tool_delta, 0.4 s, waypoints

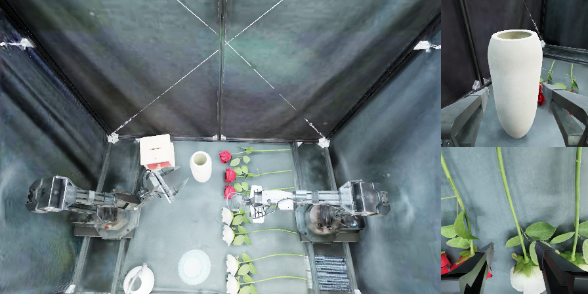R 166 1044 210, -10 99 4, -4 4 -100, 45. L -148 937 330, 82 2 58, 57 2 -82, 61. Camera 1149, 2 90 44, 100 -2 0

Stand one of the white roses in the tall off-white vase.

R453514538493504478499 L501500500
